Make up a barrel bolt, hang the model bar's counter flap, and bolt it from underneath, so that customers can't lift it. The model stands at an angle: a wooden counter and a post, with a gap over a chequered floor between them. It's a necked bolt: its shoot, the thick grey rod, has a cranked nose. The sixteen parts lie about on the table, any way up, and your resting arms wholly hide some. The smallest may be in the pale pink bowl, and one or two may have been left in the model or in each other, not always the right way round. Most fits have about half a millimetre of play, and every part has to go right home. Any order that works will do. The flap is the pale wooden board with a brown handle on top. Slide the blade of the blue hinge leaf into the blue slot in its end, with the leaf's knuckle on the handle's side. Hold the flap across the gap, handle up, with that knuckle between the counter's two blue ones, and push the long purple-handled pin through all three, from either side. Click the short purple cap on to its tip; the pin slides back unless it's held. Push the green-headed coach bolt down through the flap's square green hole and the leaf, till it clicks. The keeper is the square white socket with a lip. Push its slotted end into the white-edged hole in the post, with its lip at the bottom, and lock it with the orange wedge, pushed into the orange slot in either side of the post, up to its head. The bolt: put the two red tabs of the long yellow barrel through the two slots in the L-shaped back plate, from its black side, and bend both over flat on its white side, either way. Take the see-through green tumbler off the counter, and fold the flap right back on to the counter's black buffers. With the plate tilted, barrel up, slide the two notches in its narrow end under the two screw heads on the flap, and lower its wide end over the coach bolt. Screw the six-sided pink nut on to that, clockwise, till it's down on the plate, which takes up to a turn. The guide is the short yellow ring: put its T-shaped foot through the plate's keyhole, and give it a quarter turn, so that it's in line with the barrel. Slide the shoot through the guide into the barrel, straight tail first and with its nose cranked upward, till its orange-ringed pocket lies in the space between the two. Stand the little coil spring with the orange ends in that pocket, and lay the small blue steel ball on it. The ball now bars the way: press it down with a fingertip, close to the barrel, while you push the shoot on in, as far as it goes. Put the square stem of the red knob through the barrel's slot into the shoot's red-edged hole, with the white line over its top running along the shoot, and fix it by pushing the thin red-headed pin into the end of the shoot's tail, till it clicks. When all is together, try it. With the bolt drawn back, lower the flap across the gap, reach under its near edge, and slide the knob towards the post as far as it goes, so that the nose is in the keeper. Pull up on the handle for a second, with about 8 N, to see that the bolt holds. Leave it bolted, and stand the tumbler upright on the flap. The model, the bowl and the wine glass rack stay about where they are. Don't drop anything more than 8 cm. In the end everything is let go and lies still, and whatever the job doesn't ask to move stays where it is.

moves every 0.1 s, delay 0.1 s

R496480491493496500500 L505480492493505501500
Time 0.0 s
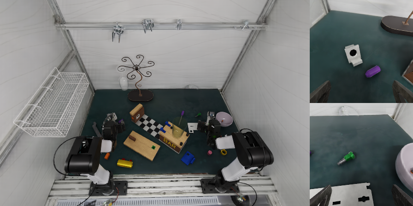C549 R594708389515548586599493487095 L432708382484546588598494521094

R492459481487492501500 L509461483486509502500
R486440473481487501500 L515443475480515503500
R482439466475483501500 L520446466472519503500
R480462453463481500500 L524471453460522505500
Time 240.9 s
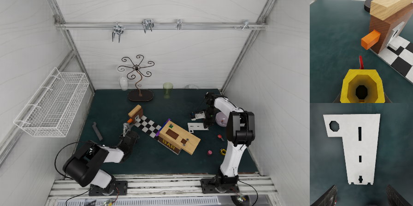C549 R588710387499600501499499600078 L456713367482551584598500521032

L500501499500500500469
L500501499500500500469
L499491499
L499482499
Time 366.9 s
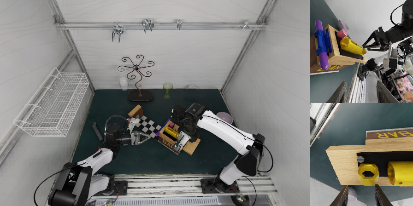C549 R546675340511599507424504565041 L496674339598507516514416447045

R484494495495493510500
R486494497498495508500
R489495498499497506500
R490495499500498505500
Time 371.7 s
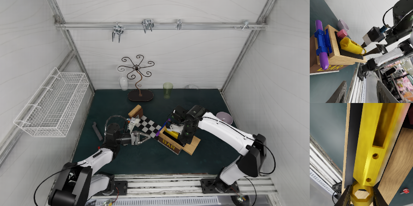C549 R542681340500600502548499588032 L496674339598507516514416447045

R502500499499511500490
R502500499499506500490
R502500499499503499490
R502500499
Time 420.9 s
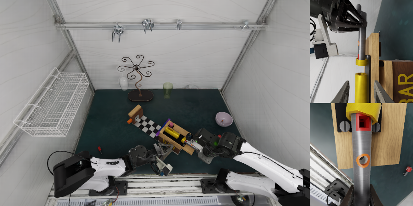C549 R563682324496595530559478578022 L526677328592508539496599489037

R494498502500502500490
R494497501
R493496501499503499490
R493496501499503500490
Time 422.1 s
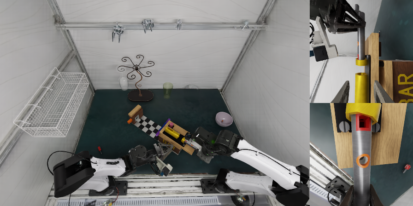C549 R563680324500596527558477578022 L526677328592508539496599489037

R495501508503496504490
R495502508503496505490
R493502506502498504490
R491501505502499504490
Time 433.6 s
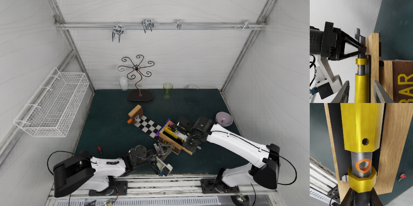C549 R549682335508597522556477580022 L526677328592508539496599489037

R499502500499500499509
R501502500499500498505
R505501498499501497500
R506501498500501497500
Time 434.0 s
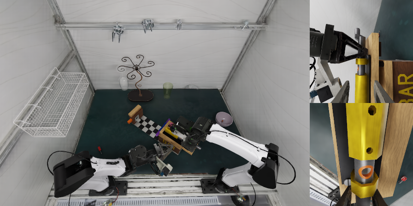C549 R548682336506597522555479580031 L526677328592508539496599489037

R506501498500501497500
R505501498499501497500
R505501498
R505501498
R505486497500502499500
R505472497
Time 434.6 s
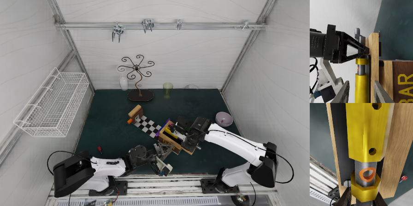C549 R548683336508598520555479581030 L526677328592508539496599489037

R518467507501509502500
R534470515499516501500
R554483522497523500500
R562489526496525501500
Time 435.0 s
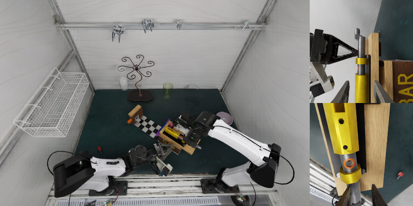C549 R552676341507597521564479574030 L526677328592508539496599489037

R561495526496524503500
R557497527497522504500
R552500528497521505489
R549504531498521506489
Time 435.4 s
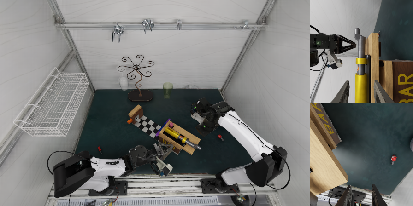C549 R573676352512598514585482549028 L526677328592508539496599489037

R547509534498521506495
R547510535499521506500
R546512536500521506500
R546514536500521506500
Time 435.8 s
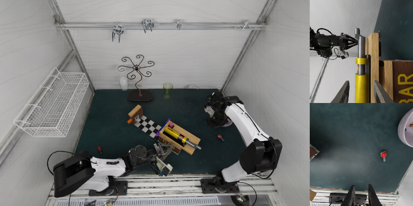C549 R591681363512599507596487524020 L526677328592508539496599489037

R545516535500521506500
R545518536500522506500
R545521535501523506500
R545523534501524506500
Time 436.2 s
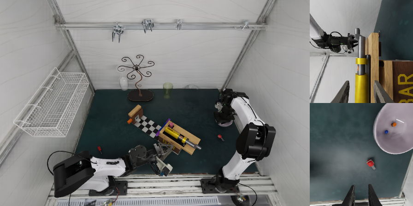C549 R607688375508600502600492500020 L526677328592508539496599489037

R543527532501524505500
R542529532500524505500
R526518521501517504500
R512506511501510503500
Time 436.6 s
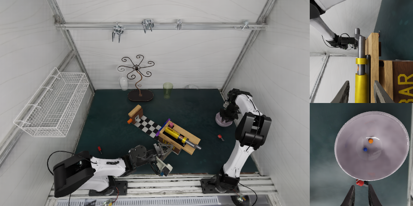C549 R623701386504600498596495474020 L526677328592508539496599489037

R501495501502504502500
R498491501502502502500
R499491500
R499492500
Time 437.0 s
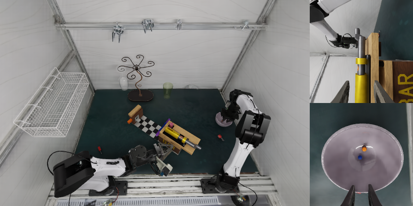C549 R624702387503600498595496470020 L526677328592508539496599489037

R499492499
R499493498
R500495497
R500495498
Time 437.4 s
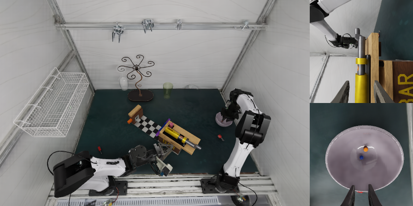C549 R623701387502600499595498470020 L526677328592508539496599489037

R500496499
R500496500
R500496500
R501497500
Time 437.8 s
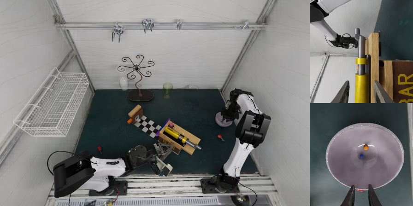C549 R623700387502600499595498470020 L526677328592508539496599489037

hold
hold
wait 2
R505507509503512498500
R510514518507525496500
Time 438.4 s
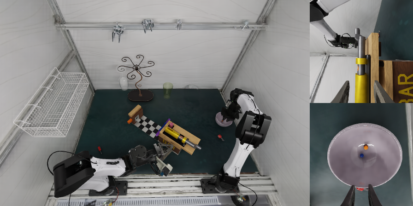C549 R623700387502600500595498469020 L526677328592508539496599489037

R514520526510536494500
R516527530511541494500
R513526520506531495500
R509525512502520497500
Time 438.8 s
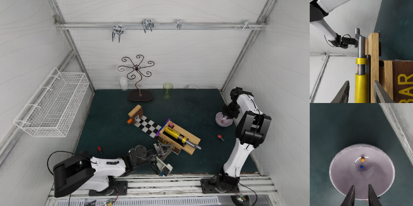C549 R626700393507599510581500442020 L526677328592508539496599489037

R504524504498511498500
R502522501497506499500
R501522499496503499500
R501522498496501499500
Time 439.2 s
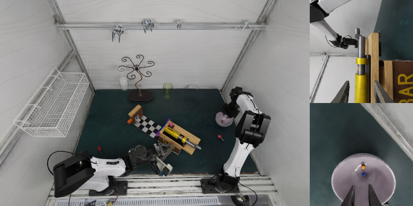C549 R628701396510599513573501432020 L526677328592508539496599489037

R500520498496500499500
R499512499
R500503501
hold
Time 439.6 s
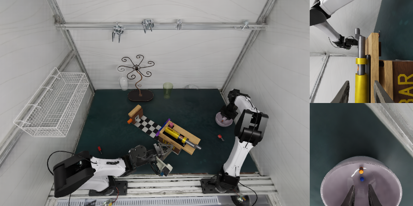C549 R628707395510599509573498431020 L526677328592508539496599489037

hold
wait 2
R501510500
R503521501
R503526502
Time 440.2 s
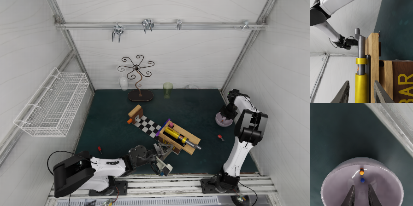C549 R628708395511599509573498431020 L526677328592508539496599489037

R504527504
R505522505
R505517505
R505510504
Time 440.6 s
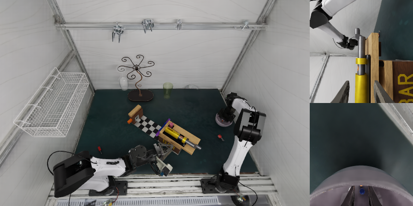C549 R628715395511599508573498432020 L526677328592508539496599489037

R504506502
R503504501
R502503500
R502503499
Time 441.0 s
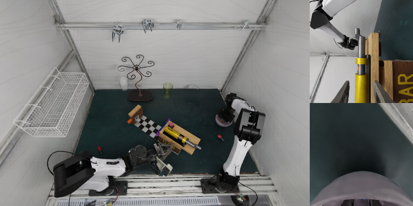C549 R628716396511599510573498432020 L526677328592508539496599489037

R502503499
R502503499499500501495
R501503499499500501495
R501501499500500501494
R501499500500500501494
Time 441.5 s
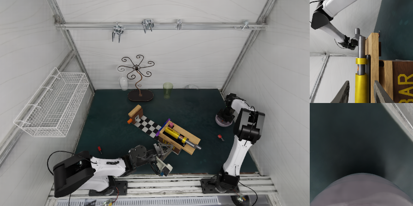C549 R628718396511599509573498432015 L526677328592508539496599489037

R501498500500500501495
R500498501500500501495
R499498501500500500495
R499498501500500500495
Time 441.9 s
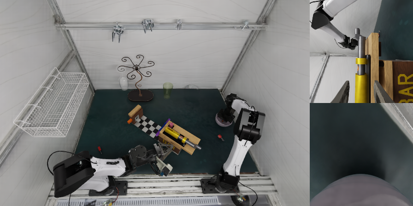C549 R629718396511599508573498432009 L526677328592508539496599489037

R499498501500500500495
R499498501501500500495
R499489501501500500507
R499480501
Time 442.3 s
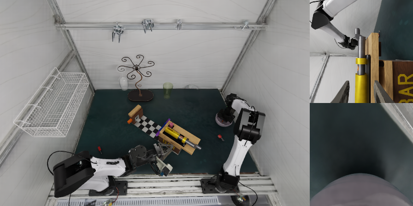C549 R629717396510599508573498432009 L526677328592508539496599489037

R500471502
R500465501
R497463499
R494462496501499500500
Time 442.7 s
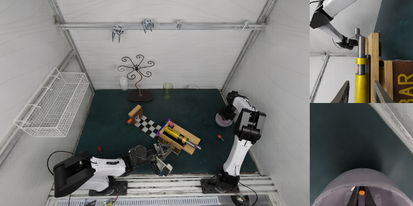C549 R629712397510599508573498432009 L526677328592508539496599489037

R483462488501492500500
R472460482502486499500
R456460473502477499500
R443465468501471499500
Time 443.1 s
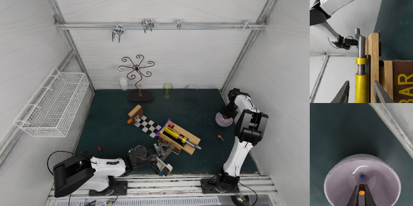C549 R626703394510599508577498437009 L526677328592508539496599489037

R438470465501467500500
R439473465501467500500
R441475464501466500500
R441475464501466499500
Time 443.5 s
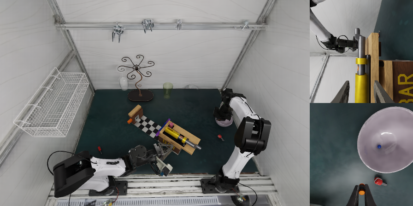C549 R607694384507599511593498464009 L526677328592508539496599489037

R441476463501466499500
R442476462501467500500
R443477460500467500500
R444478459500467500500
